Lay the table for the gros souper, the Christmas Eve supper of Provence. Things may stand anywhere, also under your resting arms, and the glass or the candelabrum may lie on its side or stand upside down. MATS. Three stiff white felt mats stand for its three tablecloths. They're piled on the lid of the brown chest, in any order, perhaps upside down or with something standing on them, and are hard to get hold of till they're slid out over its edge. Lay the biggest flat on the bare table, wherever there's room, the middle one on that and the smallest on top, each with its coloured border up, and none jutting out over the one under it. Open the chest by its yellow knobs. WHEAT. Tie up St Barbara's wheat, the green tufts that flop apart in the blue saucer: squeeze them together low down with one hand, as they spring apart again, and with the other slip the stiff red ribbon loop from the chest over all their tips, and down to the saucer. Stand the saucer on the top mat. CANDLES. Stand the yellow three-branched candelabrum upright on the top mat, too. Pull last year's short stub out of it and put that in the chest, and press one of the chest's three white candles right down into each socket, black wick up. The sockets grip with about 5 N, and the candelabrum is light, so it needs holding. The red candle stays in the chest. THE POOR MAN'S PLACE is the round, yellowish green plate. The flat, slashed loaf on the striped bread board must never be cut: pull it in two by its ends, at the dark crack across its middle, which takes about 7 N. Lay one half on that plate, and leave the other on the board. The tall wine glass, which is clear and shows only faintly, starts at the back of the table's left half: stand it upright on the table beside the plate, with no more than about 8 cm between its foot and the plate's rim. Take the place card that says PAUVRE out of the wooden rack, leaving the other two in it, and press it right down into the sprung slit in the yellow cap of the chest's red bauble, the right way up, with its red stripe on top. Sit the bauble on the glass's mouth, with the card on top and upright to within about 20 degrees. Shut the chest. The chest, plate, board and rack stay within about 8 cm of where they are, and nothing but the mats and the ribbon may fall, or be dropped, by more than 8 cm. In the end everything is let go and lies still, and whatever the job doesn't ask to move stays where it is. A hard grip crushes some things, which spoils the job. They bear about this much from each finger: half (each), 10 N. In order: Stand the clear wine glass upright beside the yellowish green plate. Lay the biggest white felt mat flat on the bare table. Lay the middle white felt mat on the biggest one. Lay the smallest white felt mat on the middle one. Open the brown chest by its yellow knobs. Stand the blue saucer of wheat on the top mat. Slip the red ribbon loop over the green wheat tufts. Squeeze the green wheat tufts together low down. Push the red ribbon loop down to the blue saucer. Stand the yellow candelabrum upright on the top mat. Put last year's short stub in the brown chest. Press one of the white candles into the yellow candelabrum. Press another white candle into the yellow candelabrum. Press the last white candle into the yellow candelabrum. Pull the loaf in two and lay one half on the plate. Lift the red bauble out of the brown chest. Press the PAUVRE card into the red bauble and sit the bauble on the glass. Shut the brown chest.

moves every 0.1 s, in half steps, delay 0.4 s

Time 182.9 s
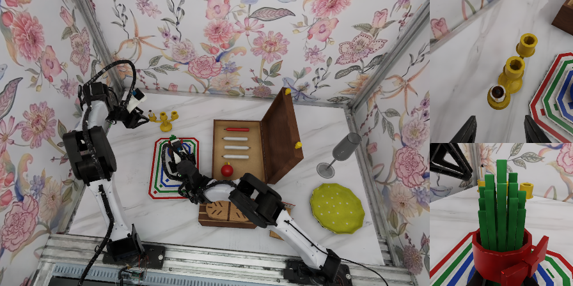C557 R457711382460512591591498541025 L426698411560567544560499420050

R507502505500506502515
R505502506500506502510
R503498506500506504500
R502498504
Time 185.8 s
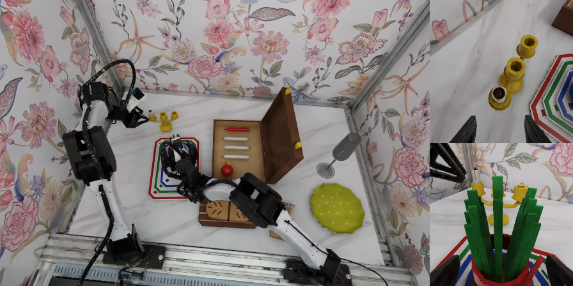C557 R458708383463513592593499537089 L425697411560567544560500420050

R502440502
R502434502504500504500
R502436502505500506480
R502442502505500506480
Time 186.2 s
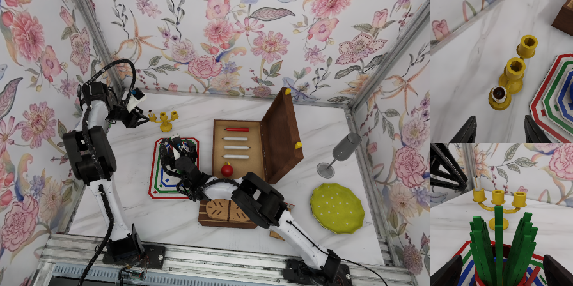C557 R458706383463513592593499537083 L425697411560567544560500420050

R502450502504500504469
R502454502502500504479
R502454502504500504486
R502452502504500504486
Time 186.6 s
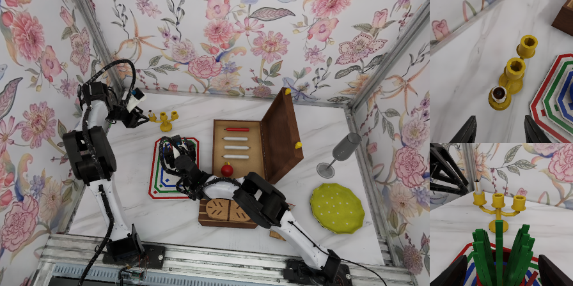C557 R458703383463513592593499537068 L425697411560567544560500420050

R502452502505500506486
R502454502505500506490
R502466502
R502488502
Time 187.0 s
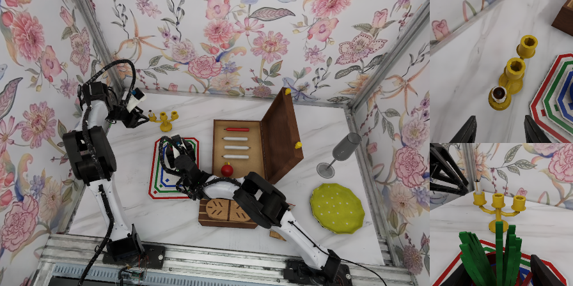C557 R458703383463513592593498537057 L425697411560567544560500420050

R502504502
R502510502
R500510502
R500510500
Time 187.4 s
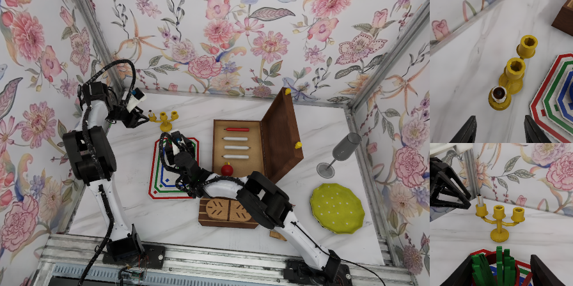C557 R458696383463510592593500537057 L425697411560567544560500420050

R500510500
R500510500
R500510500
R500510500
R500510500
R500510500
R500510500
R500508500
R500508500
R500508500
R500508500
R500508500
R500508500
R500508500
R500508500
R500508500
R500508500
R500508500
R500508500
R500506500
hold
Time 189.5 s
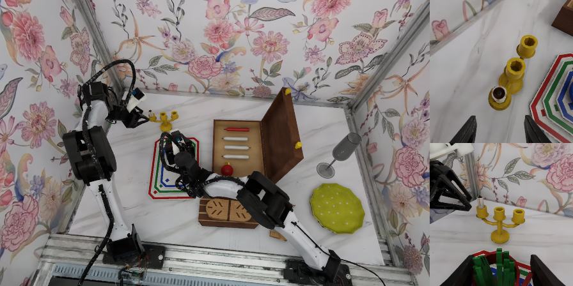C557 R458696383463510592593501537057 L425697411560567544560500420050

hold
hold
R502508502
R502516502
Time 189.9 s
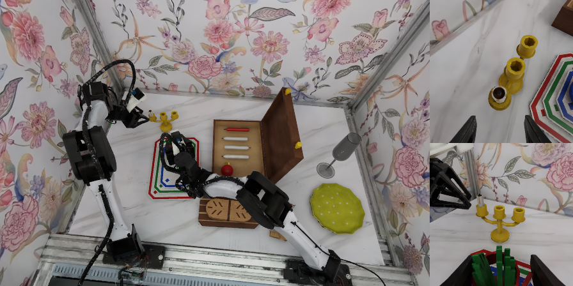C557 R458696383463510592593501537057 L425697411560567544560500420050

R504528504
R504536502
R504540502
R504538502
R504526502
R504522502
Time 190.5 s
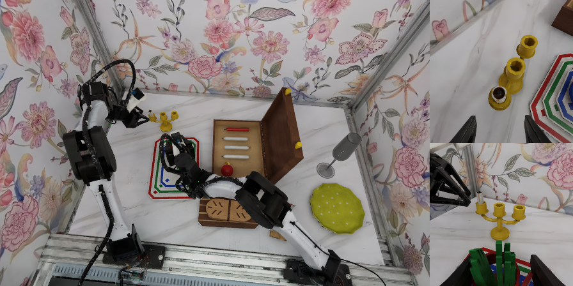C557 R458699383463511592593500538057 L425697411560567544560500420050

R504520502
R504520502
R504520502
R504520502
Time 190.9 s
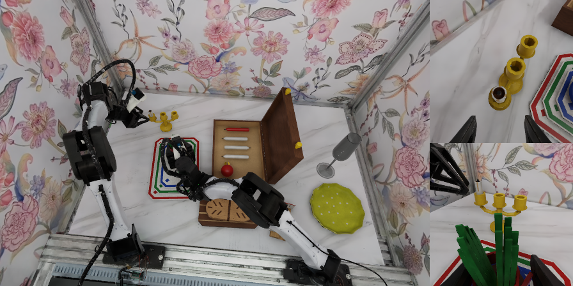C557 R458704383463511592593500538057 L425697411560567544560500420050

R504518502
R504518504
R504516502
R504512502
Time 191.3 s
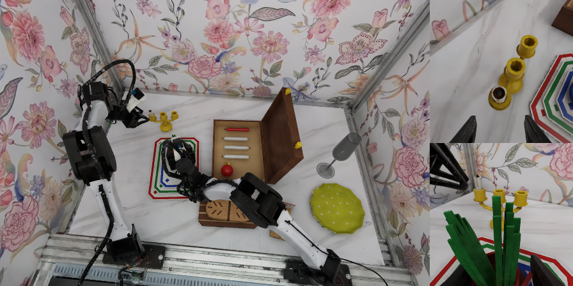C557 R458707383462511592593500538057 L425697411560567544560500420050

R504506504
R504502504
R504502504
R504502504
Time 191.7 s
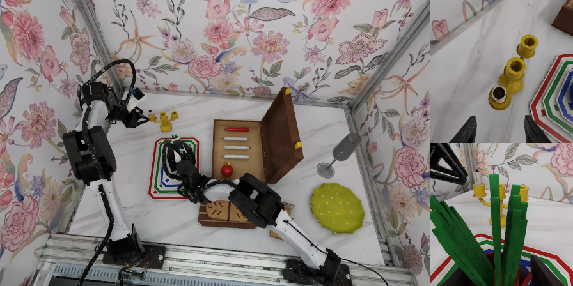C557 R458710383462511592593500538057 L425697411560567544560500420050

R504502504
R504502504
R504502504
R504502502
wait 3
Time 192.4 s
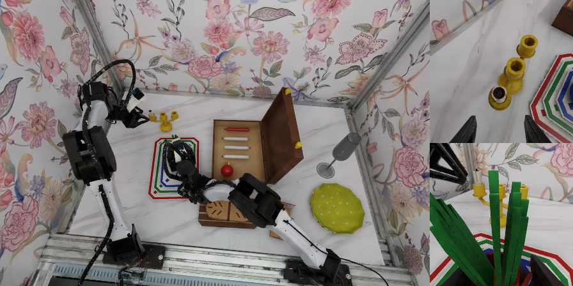C557 R458710383462510592593500538057 L425697411560567544560500420050

hold
hold
hold
R500502500500502498514 L509510507
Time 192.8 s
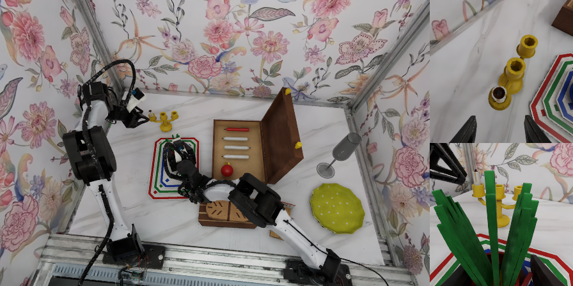C557 R458710384462510592593501538057 L425697411560567544560500420050

R500502500500502498508 L515518513
R500502500498500498521 L526530524
R500502500500500498514 L531540531502498500500
R505496489500502500509 L537538535
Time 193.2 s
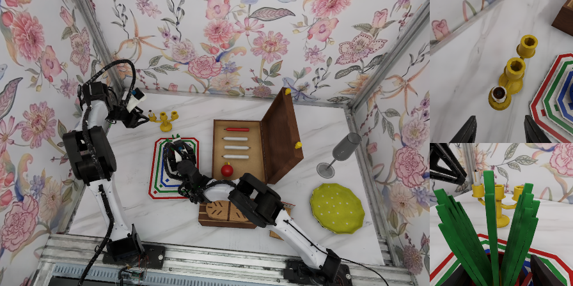C557 R458710384462510592593501538058 L425697411560567544560500420050

R512488477500504502500 L537532533
R520480456 L525514530506500501500
R523452440505502506500 L516506523506498501500
R520436432502498504500 L510500517506500501493
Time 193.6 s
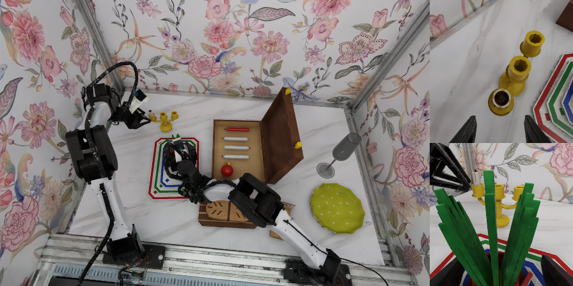C557 R458710384462510592593501538079 L426701413560567544561499420050

R512418435505496506500 L509498513506500501493
R501402446505486508496 L511498511504500502478
R495392450507476511500 L511498511504500502481
R496400452505464512490 L511496511504502500480
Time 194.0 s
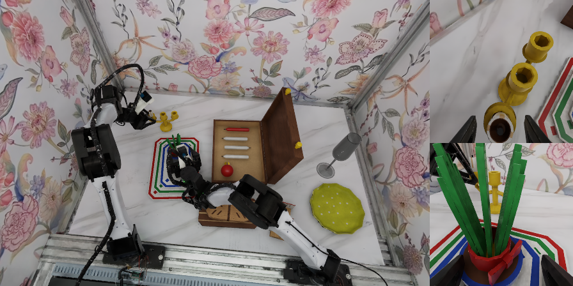C557 R463714377463514592593498537080 L430705416559567544561498421048

R495414450505456510492 L511496509504502500487
R493428446505448508489 L508490503500502498488
R493434448505444508492 L506482497498500498488
R493432450505442508488 L503458492496498498490
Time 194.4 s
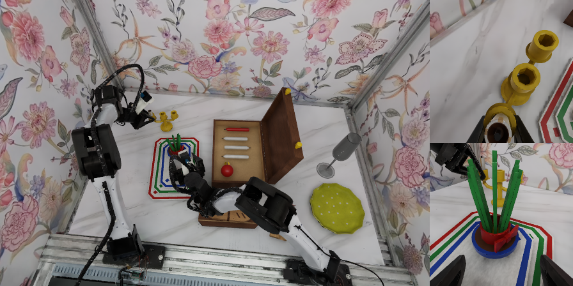C557 R466710368458518589590496543075 L430706416559567545561499421027

R493428448505442510492 L503434488494496499490
R493424450505446512489 L502408480494492501490
R496430454505450510492 L502384474498490502490
R492434461507458509500 L499376472500490504490
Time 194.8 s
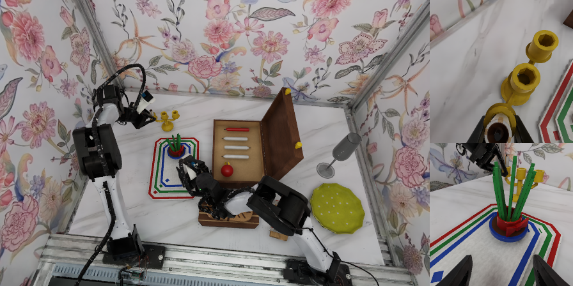C557 R469709361440523577578497562061 L431706416559567545561499421027

R490438461507462509492 L501360468504488504490
R490442461507464509493 L503358464507484505490
R495446462505464508500 L504362453505482506490
R493446472507474507500 L503394462504486504490
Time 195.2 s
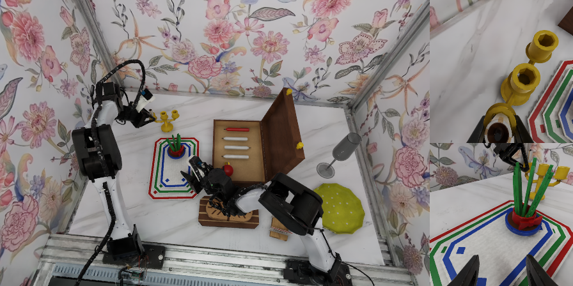C557 R471706356425525561563500578048 L432702414557571542564493423027

R494448478507480507500 L504406455502486504490
R494452478507484507500 L503416447498482504490
R496456480505484506500 L504408439497478506490
R497454486505488506500 L510392431503474506490
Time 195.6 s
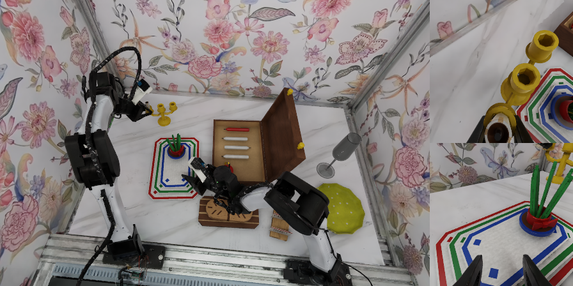C557 R471705351416525549551501586041 L432685410552572546569496428027

R497452492507492507500 L509390425507472507490
R495452494507494507500 L509402421505470508490
R495454494507496507500 L511416421505466506490
R495456494507496507500 L511430419505464506490
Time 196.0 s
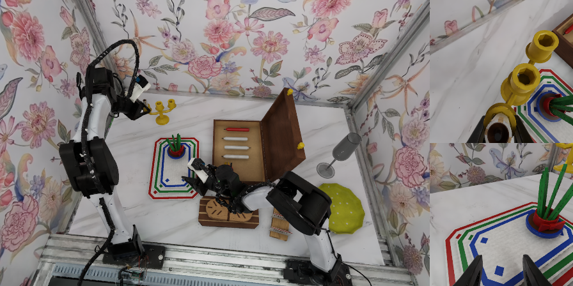C557 R471705349414525544546501589041 L432679405547574548574495433027

R498460496505496506500 L510438415505462506490
R498474496 L513436419509464505490
R500492498 L515438418511464505490
R500504500 L515444418510466503490
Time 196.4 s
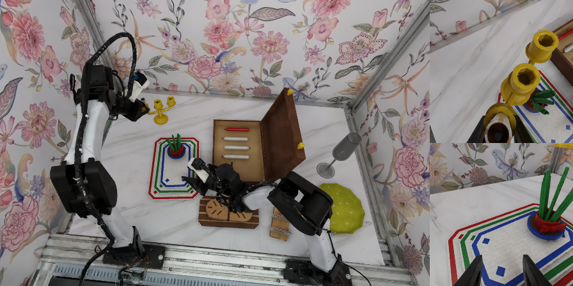C557 R470703349413524542544501590041 L436665392537575554583499444027

R500506502 L505454441510472503490
R500506502 L502464440512468501490
R500504502 L504474433514460501490
L508476431514460499490
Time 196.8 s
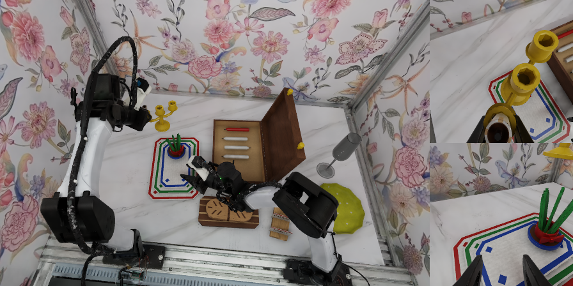C557 R470698348411521541542501591041 L441659379527576559590501457027

L506480439522458498490
L499498448524454496490
L498514456522458496490
L497520472522462496490
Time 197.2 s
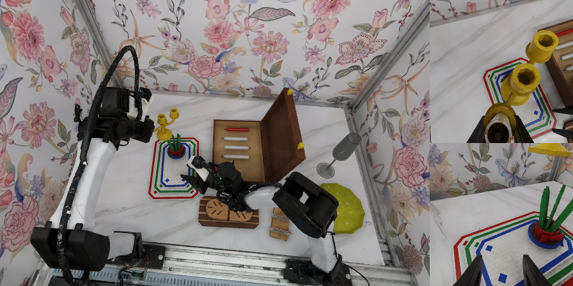C557 R470698348411521541542501591041 L445658367519577562595502468027

L497522486524464494490
L499532488524468494490
L496516496524474494490
L494514501526474494490
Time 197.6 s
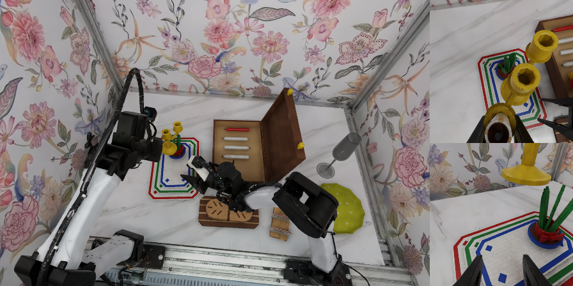C557 R470698348411521541542501591041 L450664355511575565598503481027

L496518504526474494490
L500536500524476494490
L496520504522478494490
L495518509522478494490
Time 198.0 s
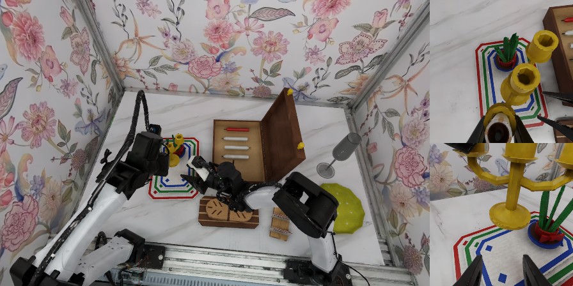C557 R470698348411521541542501591041 L452675350505575565599503489026

L497512510523478492490
L499520508522480494490
L497516508522482494490
L495498514522482494490
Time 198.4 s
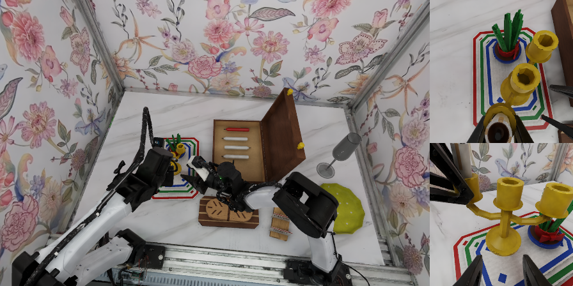C557 R470698348411521541542501591041 L453687346500574567600503496026

L493492517522484494490
L494490519520486494490
L493494517518488496490
L493494515516488499490
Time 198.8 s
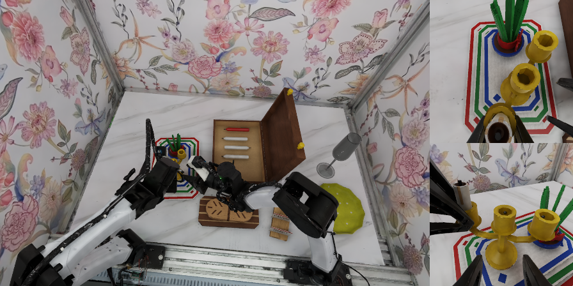C557 R470698348411521541542501591041 L454695344498573568600502500026

L493492515516490499490
L493494515514490499490
L491490515514490499490
L493488515514490501490
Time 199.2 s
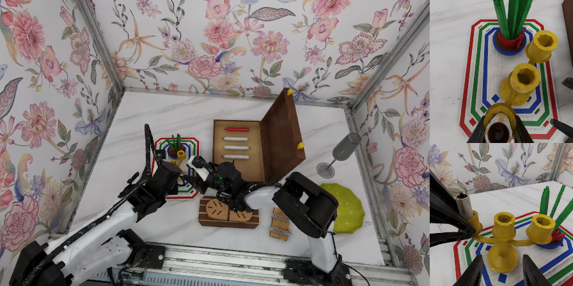C557 R470698348411521541542501591041 L454698344497572570600500503026

L493488515514492501490
L491486515514492501490
L489482515514492501490
L490478517514492501490
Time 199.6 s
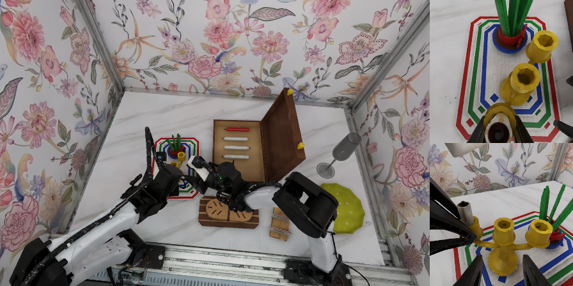C557 R470698348411521541542501591041 L455700344497571570600500505026

L489478515512492501490
L489480515512492501490
L489480513512492501490
L491482513510492501490
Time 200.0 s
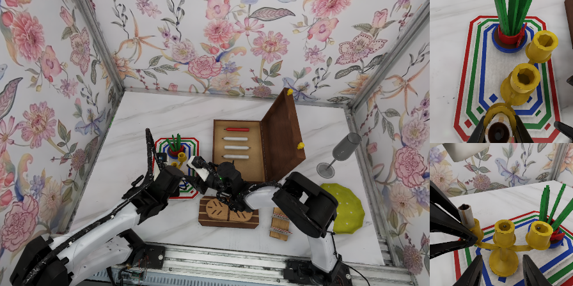C557 R470699348411522541542501591041 L455701344497571570600500505026

L493486509508494499490
L497490506506496499490
L498492504
L500494500
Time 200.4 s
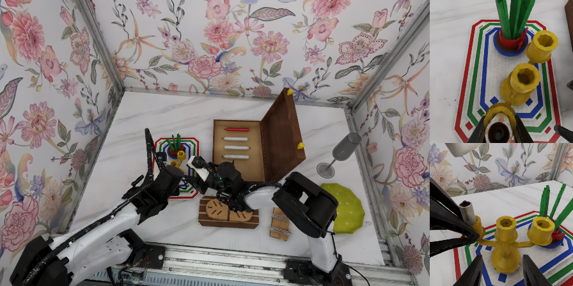C557 R470699348411522541542501591041 L454700345495569572600500506026

L500498500
hold
hold
hold
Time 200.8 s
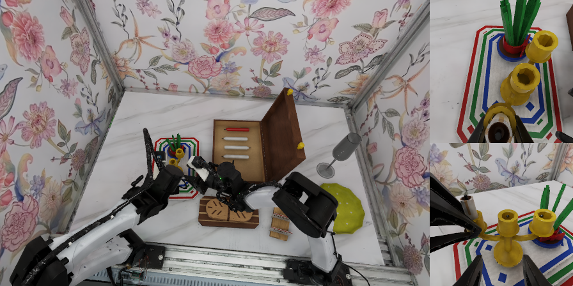C557 R470699348411522541542501591041 L454699346494567574600500509026

L501504494496500500490
L501508490
R496500502 L499512486494496501490
R492500503 L498518482492496503490
R481502508 L497522484492496503490
R471506511 L495526486492496505490
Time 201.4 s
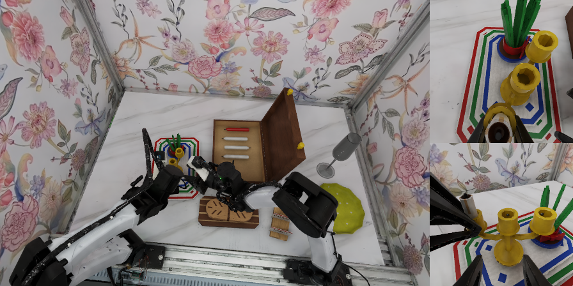C557 R470699348411522541542501591041 L454699346494566575600499509026

R463510513 L493526489493498507490
R463516511 L493524489493500507490
R472518505 L495516492494500505490
R476518500 L495514494496500504490
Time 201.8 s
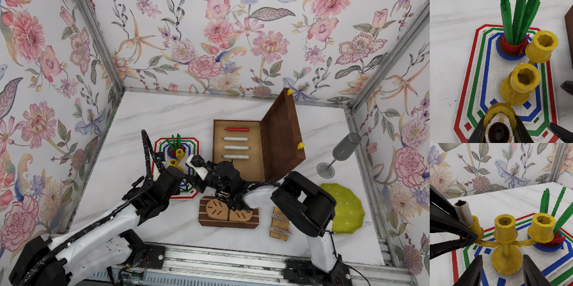C557 R468698350411520541542500591041 L454699345494567574599497511026

R478518498 L495512494
R478516500 L495512494496500504490
R480516500 L497510494
R482516498 L500506496
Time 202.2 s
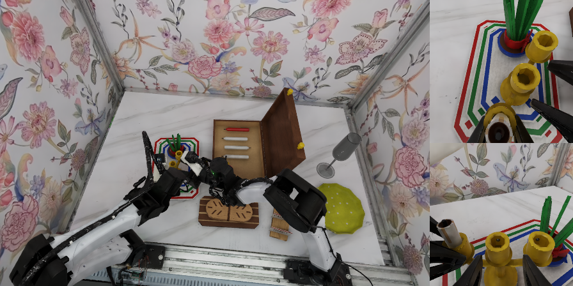C557 R463698353411519541542500591041 L454701344493568573599498511026

R482516500 L498504496
R484516497 L498504498
R488516495 L498504498
R491514495 L498504498
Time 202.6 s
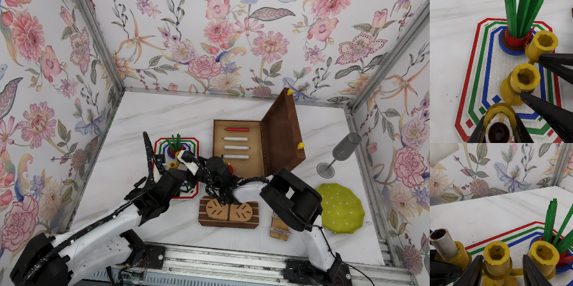C557 R460699355411519541542500591041 L454702344492568573599500511026

R493512493 L498504498
R493512493 L498504498
R495512492 L498504498
R495512492 L498504498
